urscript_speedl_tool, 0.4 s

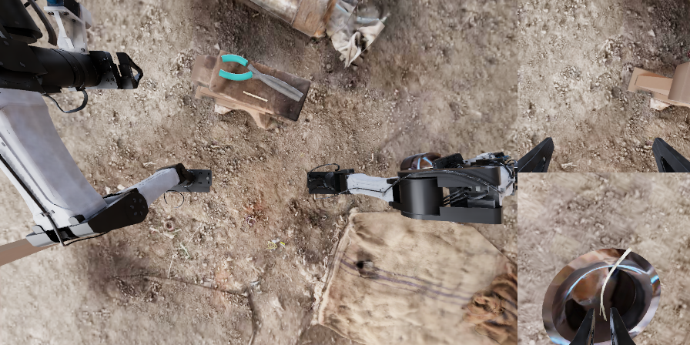R 668 617 -2, 43 90 12, 39 -7 -92, 17. L -338 414 231, 0 89 45, 100 0 0, 94. Camera 718, 0 100 -3, 100 0 0

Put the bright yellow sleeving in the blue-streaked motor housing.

speedl(in_tool([-0.054, -0.076, -0.089, 0.08, -0.02, -0.42]), a=5) # right
rq_move(211) # right
speedl(in_tool([0.000, 0.000, 0.000, 0.00, 0.00, 0.00]), a=5) # left
rq_move(0) # left
